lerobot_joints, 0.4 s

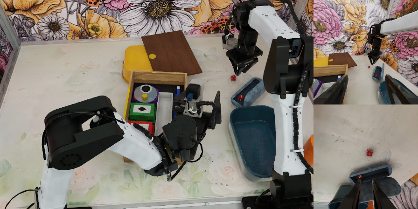R joints 3 136 126 -81 3 -19, 456 -292 84, -2 -7 -100, 38 -93 5, 25. L joints -73 112 51 69 -49 -4, 259 -112 211, 91 -40 8, -41 -90 17, 77. Camera -240 47 813, 61 -4 -79, -6 -100 0
{"right_j1.pos": 2.6, "right_j2.pos": 135.6, "right_j3.pos": 125.7, "right_j4.pos": -81.1, "right_j5.pos": 3.3, "right_j6.pos": -19.3, "right_grip.pos": 27, "left_j1.pos": -73.3, "left_j2.pos": 112.4, "left_j3.pos": 51.2, "left_j4.pos": 68.7, "left_j5.pos": -49.2, "left_j6.pos": -4.1, "left_grip.pos": 83}

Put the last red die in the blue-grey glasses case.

{"right_j1.pos": 1.8, "right_j2.pos": 143.2, "right_j3.pos": 136.1, "right_j4.pos": -82.7, "right_j5.pos": 0.3, "right_j6.pos": -10.5, "right_grip.pos": 40, "left_j1.pos": -73.3, "left_j2.pos": 112.4, "left_j3.pos": 51.2, "left_j4.pos": 68.7, "left_j5.pos": -49.2, "left_j6.pos": -4.1, "left_grip.pos": 84}
